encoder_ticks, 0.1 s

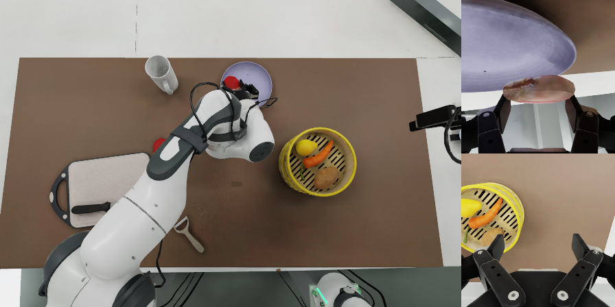R joints -6 3 1 -91 0 93 -4, 568 -446 307, -1 -1 -100, 1 -100 1, 88. L joints -32 53 -12 -65 78 134 91, 793 -4 64, 80 20 -56, -16 98 13, 61. Camera 459 6 746, 12 0 -99, -1 -100 0
1980,2083,2056,1007,2047,3104,2000,88,1688,2653,1916,1306,2938,3578,3087,61

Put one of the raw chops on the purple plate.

1980,2083,2056,1007,2047,3104,2000,88,1696,2700,1913,1340,2958,3636,3091,20
